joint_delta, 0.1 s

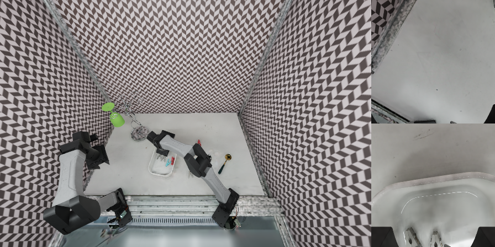R joints 4 134 115 -59 17 71, 307 84 37, 36 0 -93, -32 -94 -12, 29. L joints 80 67 68 -74 -2 -5, 173 388 176, 26 15 -95, 51 -86 0, 48. Camera -113 -88 881, 64 2 -77, 0 -100 -2

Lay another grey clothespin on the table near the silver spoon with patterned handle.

R500508513491501501501 L500500500500500500499
